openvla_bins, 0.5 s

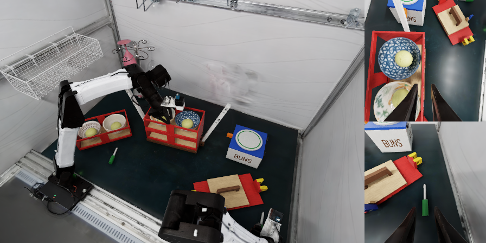R 280 369 680, 35 -9 93, 90 31 -31, 37. L -58 -8 853, 47 71 52, -28 69 -67, 26. Camera 817, 0 -68 -73

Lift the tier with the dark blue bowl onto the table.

128 128 128 128 128 128 104 128 129 128 128 128 128 70
